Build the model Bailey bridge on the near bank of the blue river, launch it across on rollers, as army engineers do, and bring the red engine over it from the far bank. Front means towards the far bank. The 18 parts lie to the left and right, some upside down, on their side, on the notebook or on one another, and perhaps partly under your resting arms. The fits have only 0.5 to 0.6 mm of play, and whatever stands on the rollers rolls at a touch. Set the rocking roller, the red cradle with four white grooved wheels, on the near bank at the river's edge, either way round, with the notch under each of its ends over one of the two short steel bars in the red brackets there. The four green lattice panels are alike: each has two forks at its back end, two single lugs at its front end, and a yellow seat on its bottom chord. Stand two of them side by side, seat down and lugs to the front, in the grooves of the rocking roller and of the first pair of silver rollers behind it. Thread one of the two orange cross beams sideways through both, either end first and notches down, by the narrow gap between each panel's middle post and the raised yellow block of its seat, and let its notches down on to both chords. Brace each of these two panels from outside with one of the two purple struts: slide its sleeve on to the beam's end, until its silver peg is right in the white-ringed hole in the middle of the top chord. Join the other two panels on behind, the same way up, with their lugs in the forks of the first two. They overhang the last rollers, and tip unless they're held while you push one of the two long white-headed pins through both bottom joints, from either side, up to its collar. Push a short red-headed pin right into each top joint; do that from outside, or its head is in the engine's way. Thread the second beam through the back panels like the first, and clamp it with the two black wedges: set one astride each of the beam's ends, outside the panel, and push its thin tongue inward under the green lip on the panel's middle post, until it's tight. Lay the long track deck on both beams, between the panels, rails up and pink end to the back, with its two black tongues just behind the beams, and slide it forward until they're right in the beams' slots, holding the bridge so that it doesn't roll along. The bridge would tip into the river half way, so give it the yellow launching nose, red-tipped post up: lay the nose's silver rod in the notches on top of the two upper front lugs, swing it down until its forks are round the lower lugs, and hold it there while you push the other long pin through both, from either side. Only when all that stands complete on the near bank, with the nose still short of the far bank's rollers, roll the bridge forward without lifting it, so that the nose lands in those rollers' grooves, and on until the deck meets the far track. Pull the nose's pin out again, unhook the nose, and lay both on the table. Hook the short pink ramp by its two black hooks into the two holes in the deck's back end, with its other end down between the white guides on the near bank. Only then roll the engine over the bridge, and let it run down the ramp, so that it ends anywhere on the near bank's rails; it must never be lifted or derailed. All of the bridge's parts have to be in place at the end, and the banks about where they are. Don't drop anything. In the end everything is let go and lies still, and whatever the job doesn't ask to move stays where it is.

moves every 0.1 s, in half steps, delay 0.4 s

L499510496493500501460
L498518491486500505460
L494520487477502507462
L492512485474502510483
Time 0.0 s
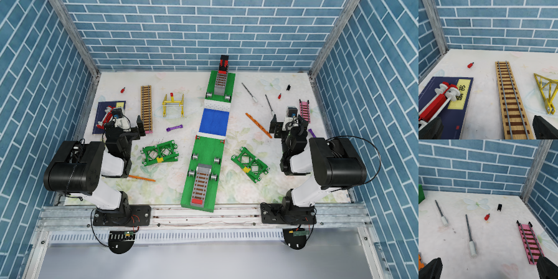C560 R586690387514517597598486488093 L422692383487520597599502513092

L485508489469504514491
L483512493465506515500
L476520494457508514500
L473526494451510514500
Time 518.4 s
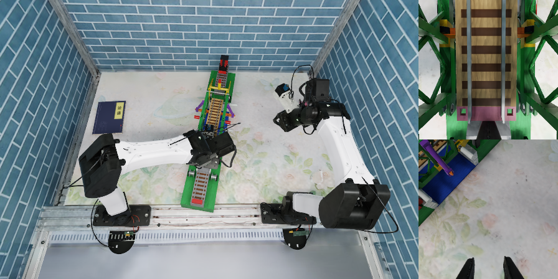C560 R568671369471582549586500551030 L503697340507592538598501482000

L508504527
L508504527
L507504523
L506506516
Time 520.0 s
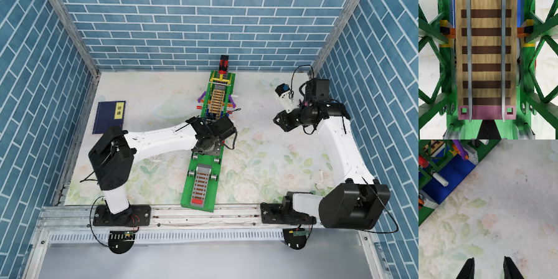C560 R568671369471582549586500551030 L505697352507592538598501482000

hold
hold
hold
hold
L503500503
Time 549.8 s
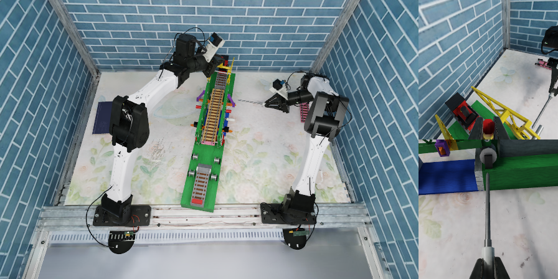C560 R570703411417554515521505598012 L517655429579530554553513416012

R512494508512504495490 L357474482489496515490
R509494508510504496490 L358486486490494516490
R509496508509504498490 L357510495489492518490
R509494511509504498490 L359530503489492518490
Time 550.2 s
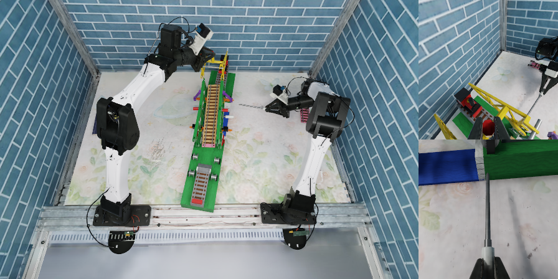C560 R571709409418555516523504597012 L507646425581530551551508414012

R509494511509504498490 L369540508489490518490
R509498508506504498490 L386558515491490514490
R508502506 L425558515499498508490
R508504506 L458560510504506507490
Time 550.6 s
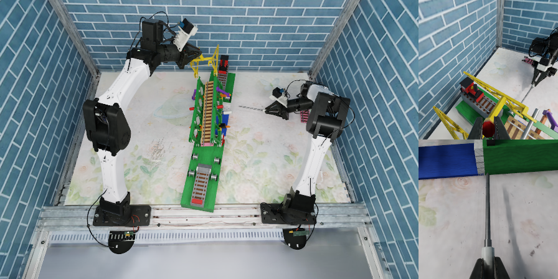C560 R572712409419555518523503597012 L494644423582533546548503412013

R507504505 L475566514505510506490
R507504502 L480572526505508503490
R507504502500502500490 L486572526503506500490
R507502502 L495574525504504499490
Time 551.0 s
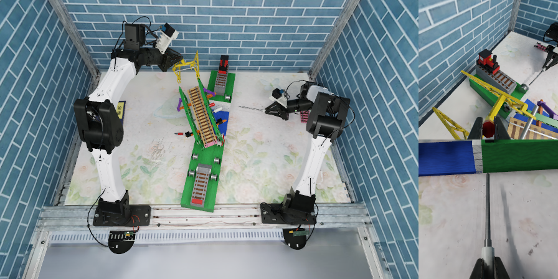C560 R572713409419556519523501597012 L478654427577542549555497417013

R505500503 L501578523504504502490
R507500502 L501570520
R507500502 L505570517504504502490
R505500503 L506562516504504502490
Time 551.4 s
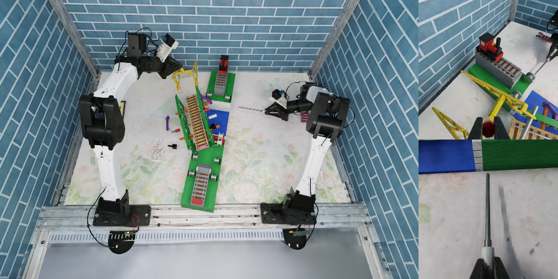C560 R572714409419556519523500597012 L476667430577544546553495416013

R505500503 L505542514507504502490
R503500503 L502538514507504502490
L501540513508502503490
L498532510508502503490
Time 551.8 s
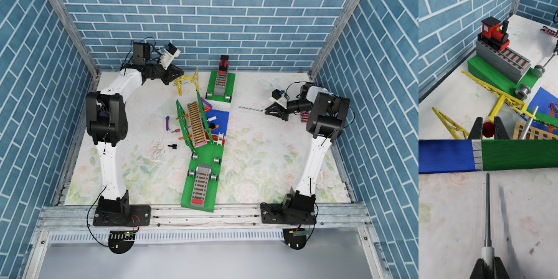C560 R572714409419556519523500597012 L477678432578545545553492416013

L497532508507502505490
L494532508507502505490
L492530507507502505490
L492532507507500505490
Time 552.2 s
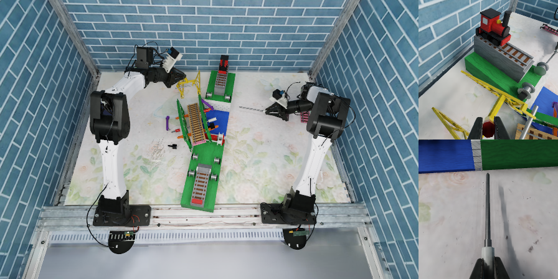C560 R572714409419556519524500597012 L479683433579544543552491415013

L491540505504500505490
L491544505
L491542502
L492544499497498505490
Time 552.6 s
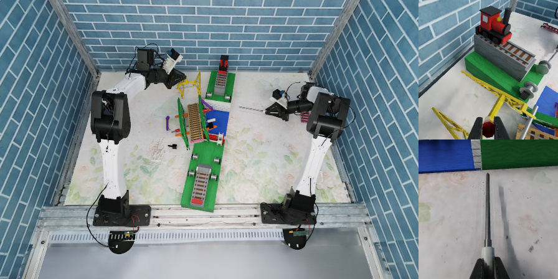C560 R572714409419556519524501597012 L479685433579543543551492414013

L492548497494498505490
L492548497494498505490
L492546497491498505490
L492546497491498505490
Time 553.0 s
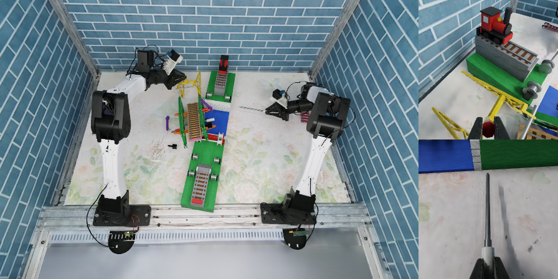C560 R573714409419556520524500597012 L479686434579541544551495414013

L492546497492498507490
L492546497491498505490
L492546497491498505490
L492546497491498505490
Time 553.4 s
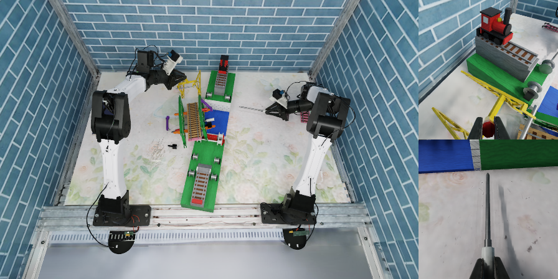C560 R573714409419556520524500597012 L479686434580541545551496414013

L492544497492498507490
L493542495492498507490
L493542495492498507490
L493542495492498507490
L493542495491498508490
L493542495491498508490
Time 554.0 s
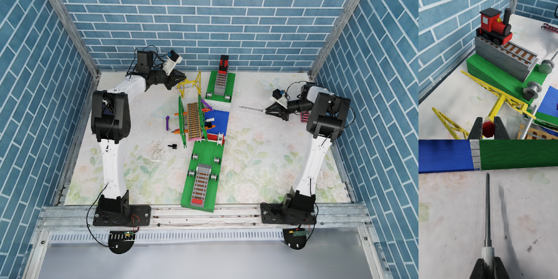C560 R573714409419556520524500597012 L479686434580540544550495414013

L493542495491498508490
L493542495491498508490
L493542495491498508490
L493542495491498508490
L493542495491498508490
L500500500500500500490
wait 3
R501508502
R500514503
R500516503503500500490
R501518502
R500518500
R499520496498500501490
R498522491
R496520490
R498514491
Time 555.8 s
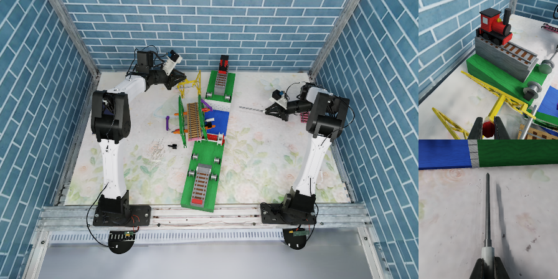C560 R573716410420556521524499597012 L479686434580540544550496413013

R496510490
R496510490
R496510490
R498510489
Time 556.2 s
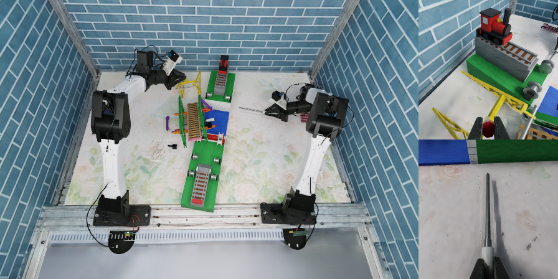C560 R573717411420556521524499597012 L479686434580540544550496413013

R498508491
R498506494
hold
hold
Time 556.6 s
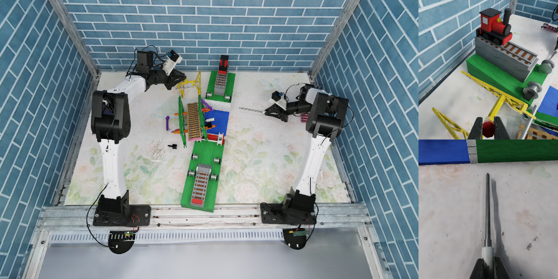C560 R573718410420556521524499597012 L479686434580540544550496413013

hold
hold
R500498500500500500520
R500498500500500500520
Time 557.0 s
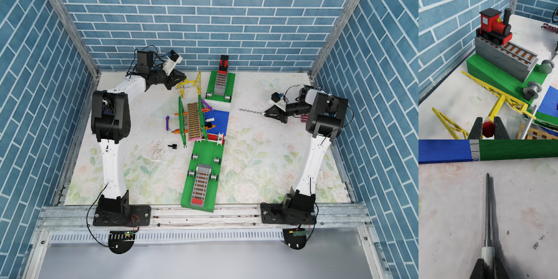C560 R573719409419556520524500597012 L479686434580540544550496413013

R500498500500500500516
hold
hold
hold
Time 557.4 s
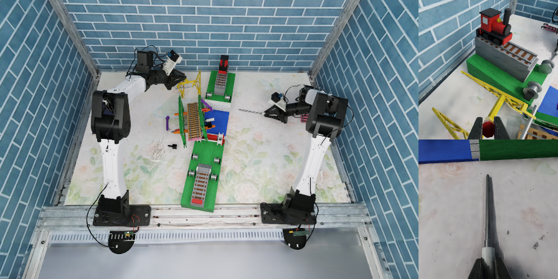C560 R573719409419556520524500597022 L479686434580540544550496413013

R500496497
R502494496497500500500
R506486492
R511476488496500501500
R521456484493500501500
R527438485493498498500
R524430487486498491506
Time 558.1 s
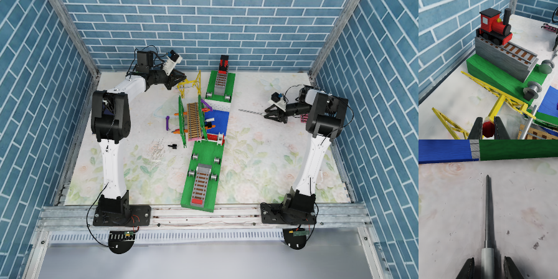C560 R573719409419556520524501597030 L479686434580540544550496413013

R517432486478496484506
R503442479468496475500
R496448474460498469500
R487456467454502463500
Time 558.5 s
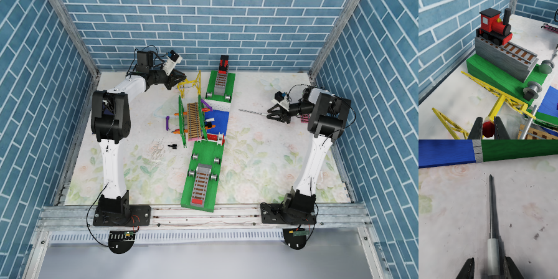C560 R576716408419555518525505597032 L479686434580540544550496413013

R476458463453504459500
R470454460456510456500
R473442463461514452500
R474428467469518450500
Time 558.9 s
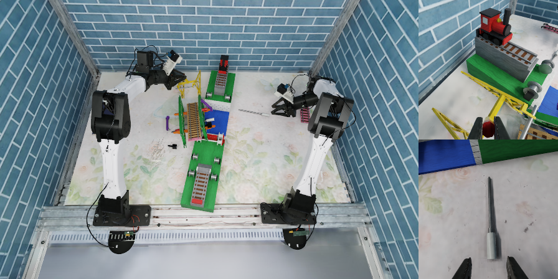C560 R578708408424564511526514596036 L479686434580540544550496413013

R475422471477522446500
R471422473484526445500
R468424475488530444500
R465426472492534446500
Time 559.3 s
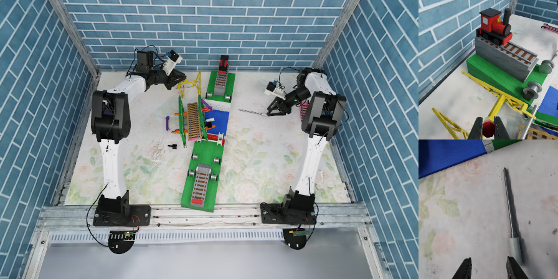C560 R572706403436577497532530590036 L479686434580540544550496413013

R463430466495538446500
R461432462501542449500
R461430465508546451500
R460428469516548454500
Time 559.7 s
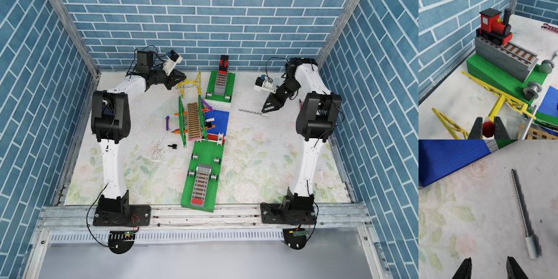C560 R564698400455589494546529584036 L479686434580540544550496413013

R456426477526550456500
R453426480532552464500
R452424481539552469500
R451424484543552476500
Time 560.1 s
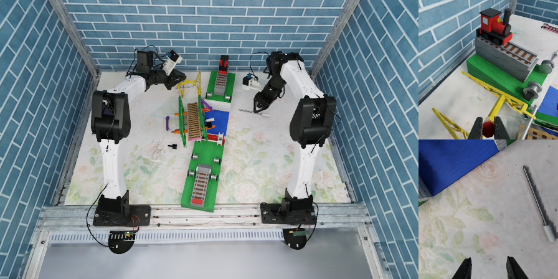C560 R554690394475597496564520575036 L479686434580540544550496413013

R451422487547552480500
R469434498542544487500
R467436499543542492500
R462434496546542497500
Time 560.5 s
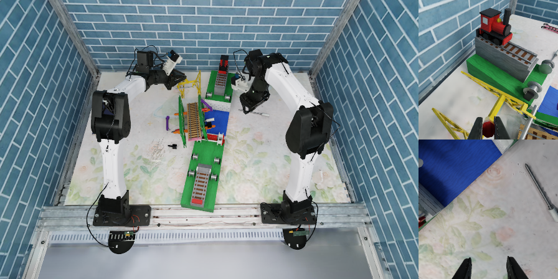C560 R543683387492599507578502563036 L479686434580540544550496413013

R469438498543536497500
R457430493545534503500
R452428494548536506500
R458432494545534506500
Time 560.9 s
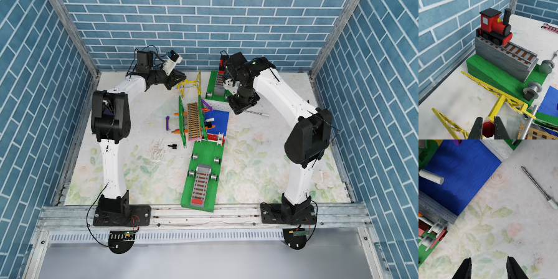C560 R534677382501598519587489549036 L479686434580540544550496413013

R451434487541530507500
R451434484538530507500
R451432484536526508500
R440436486532522509500
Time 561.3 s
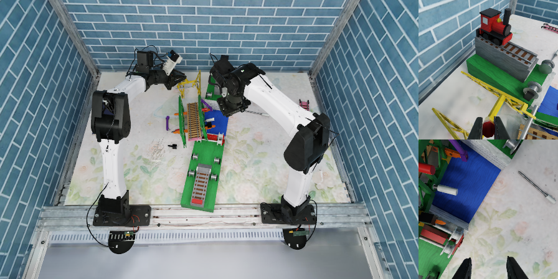C560 R525673378505595531592483536036 L479686434580540544550496413013

R437452489527518506500
R434466491521516503500
R438486493520512501500
R448494498518510503500
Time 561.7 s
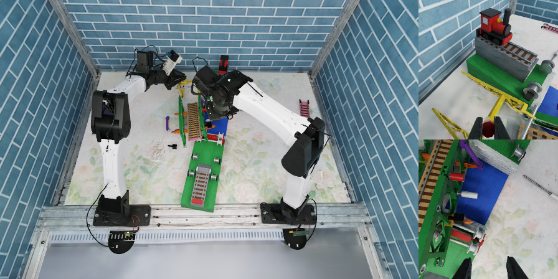C560 R515668372505591541595483527036 L479686434580540544550496413013

R461494504520510504500
R468486512521510506500
R475486517521508506500
R479488518521506506500
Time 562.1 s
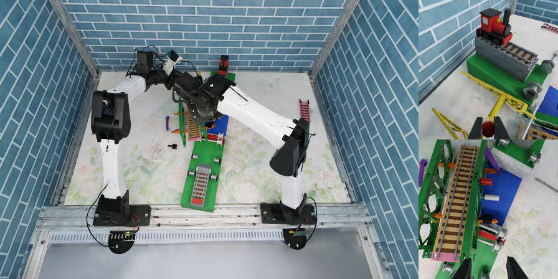C560 R503667368504590544596484524036 L479686434580540544550496413013

R483490520520506504500
R486496517518504503500
R489498515517504501500
R492500512516504500500
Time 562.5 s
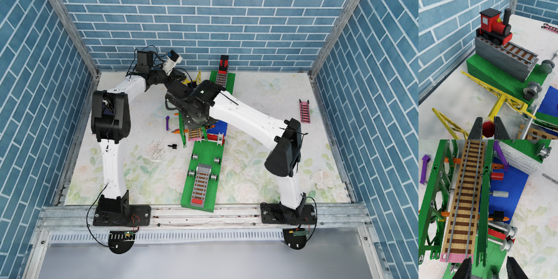C560 R499671366505590544596483522036 L479686434580540544550496413013

R495496512516504500500
R496492514516504500500
R496488514517504501500
R495482515517504501500
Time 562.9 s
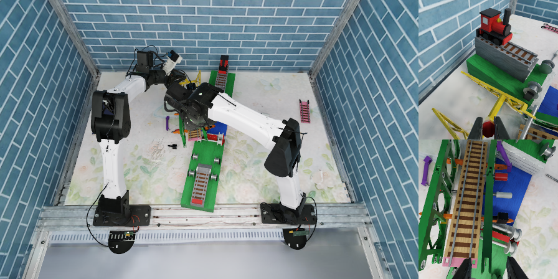C560 R498673366505589545596484522036 L479686434580540544550496413013

R495480515517504501500
R495478515518504503500
R495478515518502503500
R496480514515502502500
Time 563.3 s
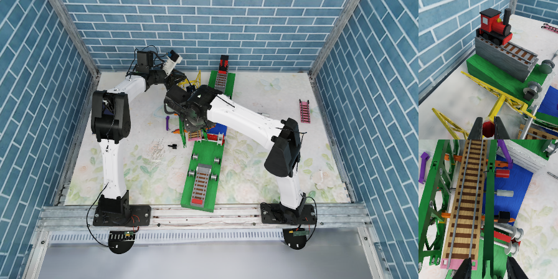C560 R498675366506590544596483521036 L479686434580540544550496413013

R501480513511502501500
R502482509508502501500
R504484505
R501486502
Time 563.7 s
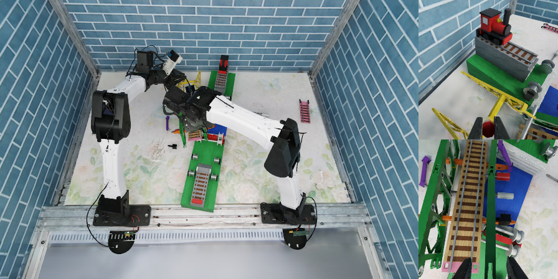C560 R497675367506588547596483521036 L479686434580540544550496413013

R499488498
R499490498
R499490498
R499490498
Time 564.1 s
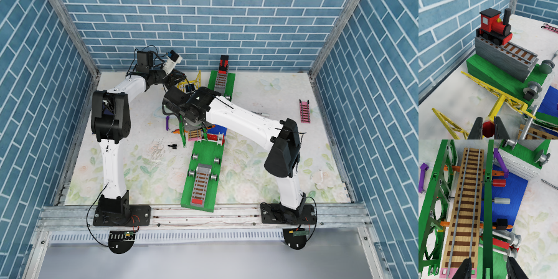C560 R498674368507586550596481519036 L479686434580540544550496413013

R499490498
R499494498
hold
hold
hold
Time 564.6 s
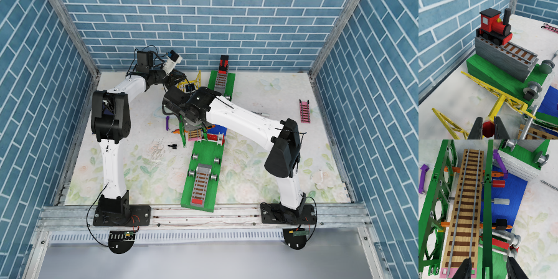C560 R498673368507586551596481519036 L479686434580540544550496413013

hold
R498512504501500502490
R496520511503500503490
R499530511501500502494
R504534510
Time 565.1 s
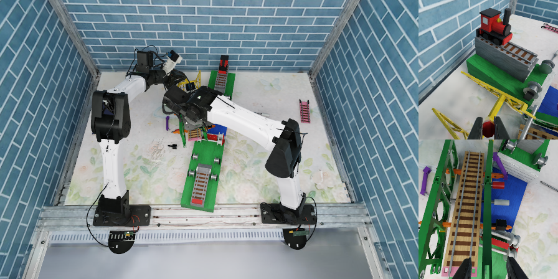C560 R498672368506586551596482519036 L479686434580540544550496413013

R505534509500500497500
R504526507
R504522507
R508522509
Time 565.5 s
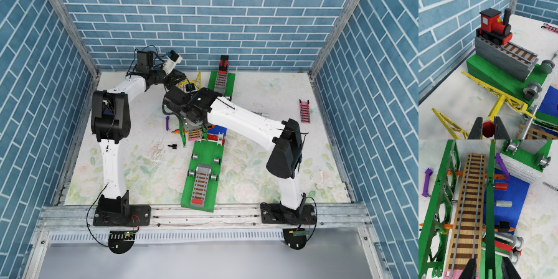C560 R497674369505585552597483519026 L479686434580540544550496413013

R509522508
R511522506
R511520506499500496500
R512518505
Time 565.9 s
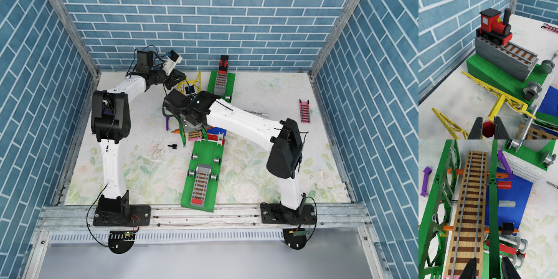C560 R496677369505585552597483519026 L479686434580540544550496413013

R511516506
R511516506
R512516505
R511516506
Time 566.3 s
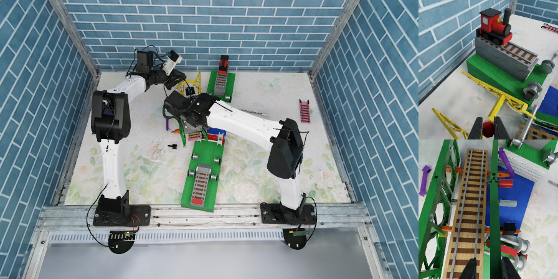C560 R496678369505585552597483519026 L479686434580540544550496413013

R511514506
R510510505
R507508505
R504506502
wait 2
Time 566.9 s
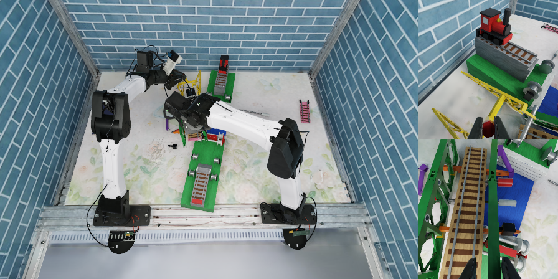C560 R497680369505585552597483518026 L479686434580540544550496413013

hold
hold
R502500499502500496500
hold
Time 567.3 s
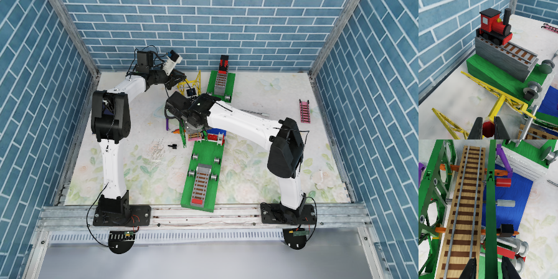C560 R498680370506585552596482519026 L479686434580540544550496413013

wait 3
R502500499500500497474
R500502500499500498474
R500502500500500500490
R500502500500500500490
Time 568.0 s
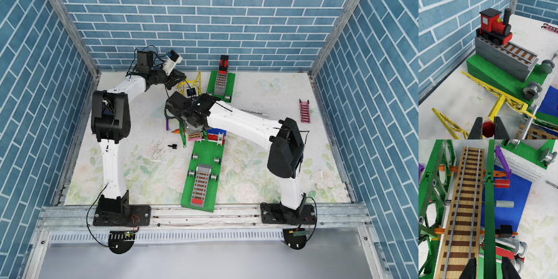C560 R498680370507585553596481518026 L479686434580540544550496413013

R500502500500500500490
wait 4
L502500499
L502502499498498501490
hold
L502500499497496503490
L502498499497494503490
L500498500495492504490
L501496502497490505490
L501494502497490505490
L500492500498488507490
L500492500498488507490
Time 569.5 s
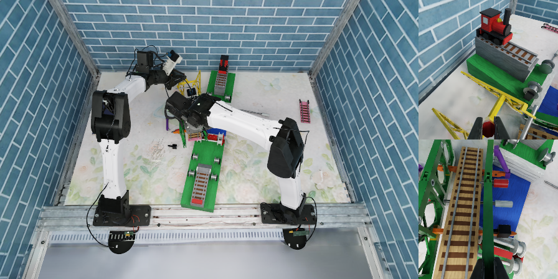C560 R498680370507585553596480518011 L479686434580540544550495414013

L498490501498488507490
L500488503498488507490
L497474505500492503490
L495470510500492503490
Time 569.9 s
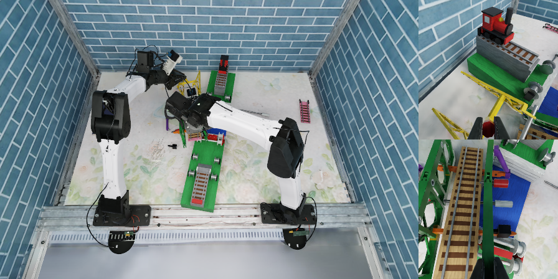C560 R498680370507585553596480518011 L479686434579541545552495415013

L492466512503490503490
L489464515503490503490
L488460516503492500490
L486454517504494499490
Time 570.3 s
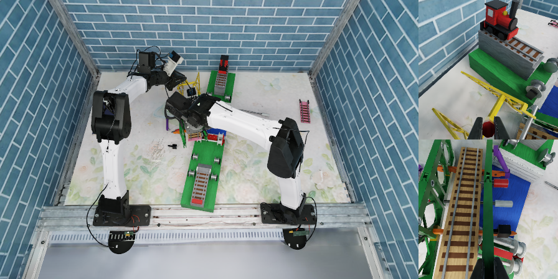C560 R498680370507585553596480518011 L479688434577544547555494416013

L492448518507496496490
L498422525515498492490
L504398531523500490490
L506388532528502486490
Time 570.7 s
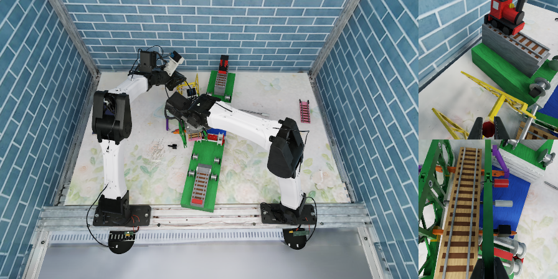C560 R498680370507584553596480518011 L478690434572550547558493419013

L507394529528504486490
L508400525525504486490
L508400525525504486490
L508398527527504485490
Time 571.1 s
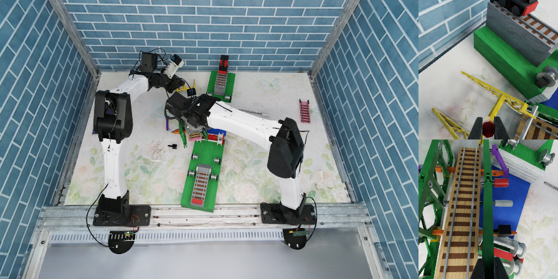C560 R498680370507584553596480518011 L476694434569556546561490421013

L508398527527504485490
R496498498 L507406523525504486490
R496498498 L506424516519504489490
L505444506513502491490
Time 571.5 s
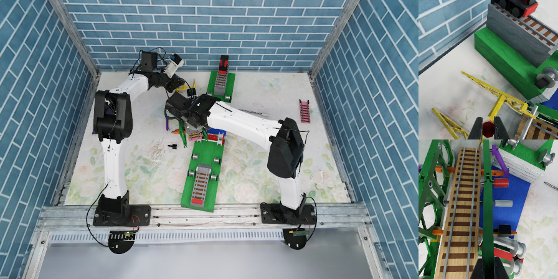C560 R498680370507584553596480518011 L476694434569556546561490421013

L504456502510502494490
L504466499507502496490
L502476499
L500488497
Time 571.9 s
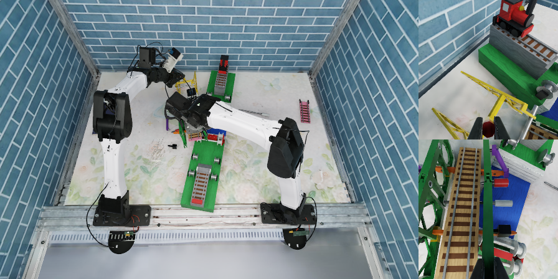C560 R498680370507584553596480518011 L477687438571550550560494420013

hold
L499504498
L499506498
L499506498
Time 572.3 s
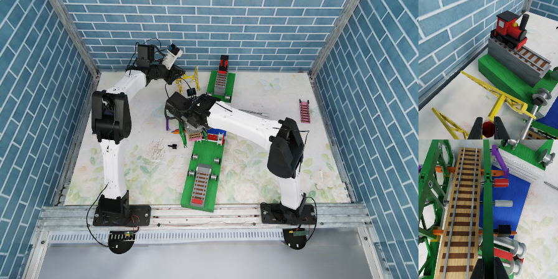C560 R498680370507584553596480518011 L478682438573546551559495419013

L499506498
L499506498
L499506498
L499506498
L499506498
L499506498
L493502495493498504490
L489498491490498506490
L471478485488498508490
